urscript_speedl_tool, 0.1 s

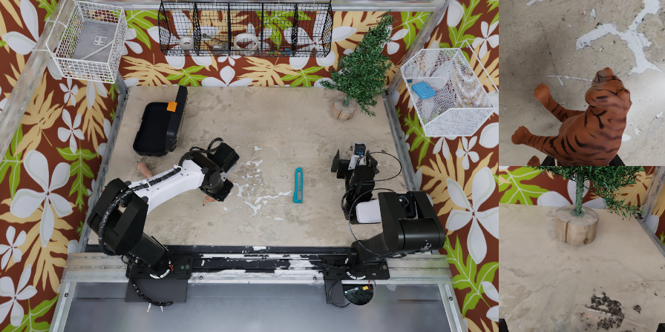R 351 868 525, 18 22 96, 98 -10 -16, 91. L -104 909 404, 5 98 19, 84 6 -54, 29. Camera 980, 0 88 48, 100 0 0

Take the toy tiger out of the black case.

speedl(in_tool([0.000, 0.000, 0.000, 0.00, 0.00, 0.00]), a=5) # right
rq_move(0) # right
speedl(in_tool([0.003, 0.001, -0.020, -0.63, 0.01, -0.35]), a=5) # left
rq_move(217) # left
